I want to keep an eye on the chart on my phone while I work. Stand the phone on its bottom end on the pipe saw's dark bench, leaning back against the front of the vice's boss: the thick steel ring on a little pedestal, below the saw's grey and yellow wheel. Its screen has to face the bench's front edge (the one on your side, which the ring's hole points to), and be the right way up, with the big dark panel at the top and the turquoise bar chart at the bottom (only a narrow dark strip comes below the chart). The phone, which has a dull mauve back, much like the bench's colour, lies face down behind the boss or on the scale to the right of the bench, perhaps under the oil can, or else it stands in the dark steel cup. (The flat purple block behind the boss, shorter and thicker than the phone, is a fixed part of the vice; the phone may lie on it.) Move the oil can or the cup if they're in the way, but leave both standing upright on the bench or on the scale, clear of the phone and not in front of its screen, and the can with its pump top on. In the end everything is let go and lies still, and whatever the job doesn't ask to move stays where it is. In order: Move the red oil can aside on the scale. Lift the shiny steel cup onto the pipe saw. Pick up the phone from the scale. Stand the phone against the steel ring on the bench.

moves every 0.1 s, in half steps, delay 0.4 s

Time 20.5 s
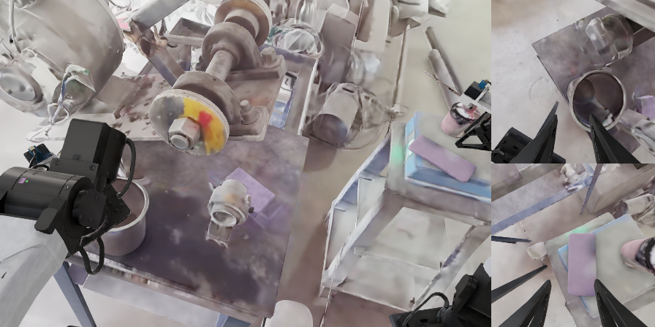C549 R641646402461586534568503573062 L443630325473585546574488566048

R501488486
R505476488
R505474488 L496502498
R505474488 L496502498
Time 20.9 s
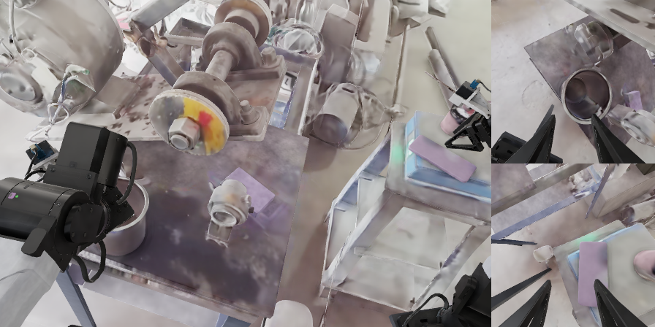C549 R635647402456584532567506574062 L446627326476582552576483562054

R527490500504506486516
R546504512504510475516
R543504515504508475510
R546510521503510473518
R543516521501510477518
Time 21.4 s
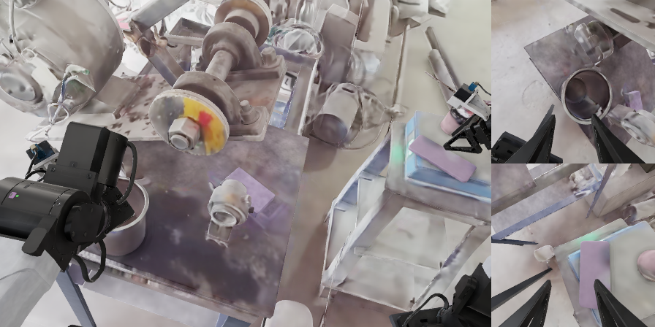C549 R635648402456584532567507574068 L446627326476582552576483562054

R541520522501510477510
R534524520500508482500
R525528515497506484500
R515528511495504488500
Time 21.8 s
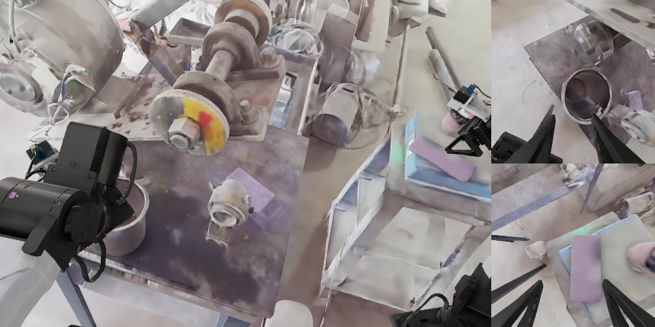C549 R640650404466588534569499572089 L446627326476582552576483562054

R509526510496504490500
R508524509498502491500
R507524507498502491500
R505528506496502493500
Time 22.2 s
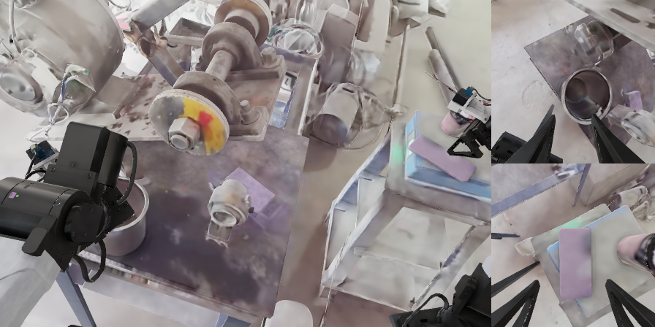C549 R645652406475590535571493570094 L446627326476582552576483562054

R504526504495502494500
R503520503496502496500
R503514500
R501508501
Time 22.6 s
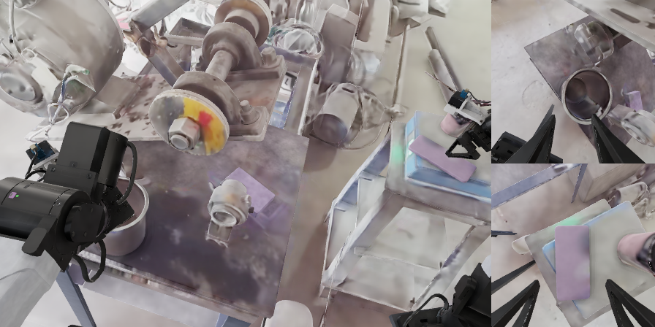C549 R646655407479592534571491570094 L446627326476582552576483562054

R500508500
R500506500
R499506499
R499506499
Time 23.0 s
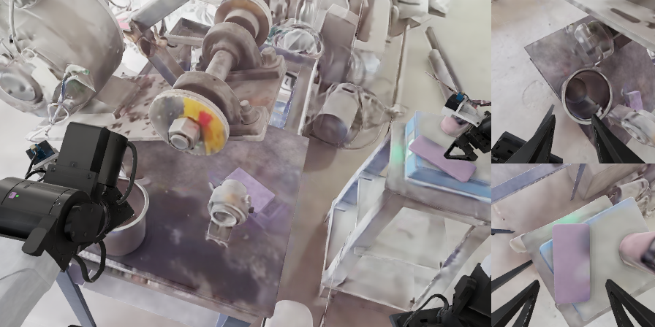C549 R646657407480592533571490570094 L446627326476582552576483562054

R499506499
hold
hold
hold
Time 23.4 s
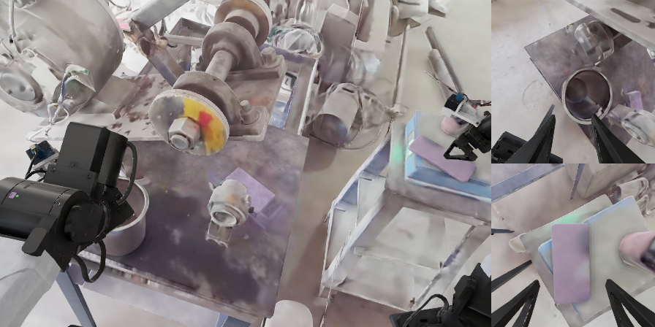C549 R646657407481593533571490569094 L446627326476582552576483562054

hold
R498516510
R496532520499498501500
R496532517
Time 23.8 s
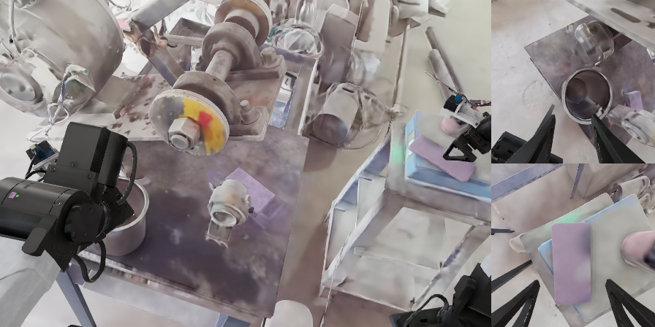C549 R646658407481593532571490569094 L446627326476582552576483562054

R498532515497498503500
R502518517499498501500
R505508517
R503508519500498500500
R501506516
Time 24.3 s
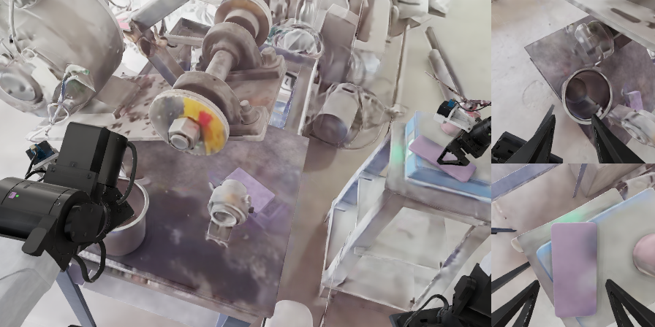C549 R645664408479593529571494570094 L446627326476582552576483562054

R503506516
R502504511500500500500
R504498513
R504500513
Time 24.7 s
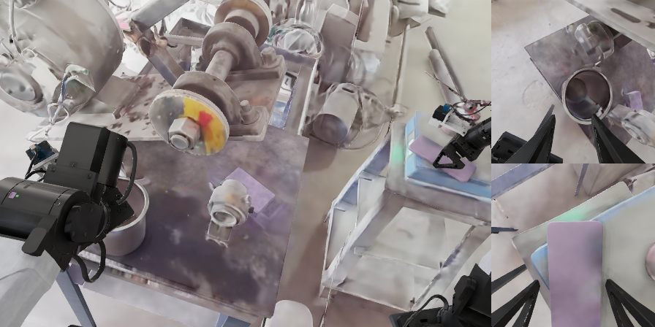C549 R645668409478594527570496571094 L446627326476582552576483562054

R504502513500500500500
R502504511
R504504510
R501504504
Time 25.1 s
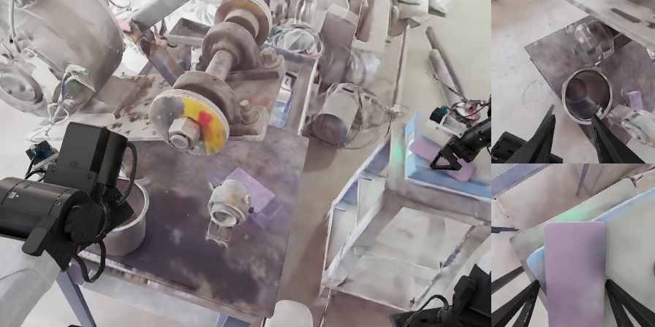C549 R644671409478594526570497571094 L446627326476582552576483562054

R501504504
R501504504
R501504504
R501504504
